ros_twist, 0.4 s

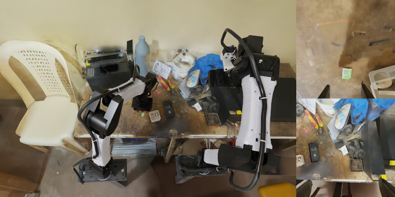R 269 -282 308, 47 -2 -88, -3 -100 1, 92. L 293 40 40, -2 1 -100, -15 -99 -1, 39. Camera -127 27 845, 53 -2 -85, -5 -100 0

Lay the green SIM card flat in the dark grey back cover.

right_twist: {linear: {x: 0.000, y: 0.000, z: 0.000}, angular: {x: 0.00, y: 0.00, z: 0.00}}
right_gripper: {position: 0.092}
left_twist: {linear: {x: 0.000, y: -0.001, z: -0.021}, angular: {x: 0.03, y: 0.03, z: 0.00}}
left_gripper: {position: 0.034}
